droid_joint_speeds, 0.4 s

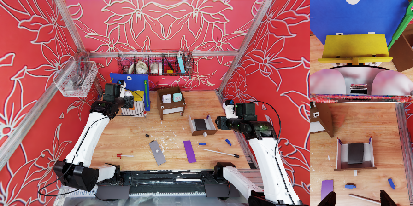R joints -1 51 67 -66 -2 -2, 228 -309 268, 64 0 -77, 0 -100 0, 59. L joints -12 72 79 -45 -3 -3, 357 240 320, 78 -10 -62, -13 -99 1, 85. Camera -153 63 862, 66 0 -75, -1 -100 -1

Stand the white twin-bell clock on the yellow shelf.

[0.00, 0.00, 0.00, 0.00, 0.00, 0.00, 0.36, 0.04, 0.39, 0.30, 0.11, 0.01, 0.02, 0.52]
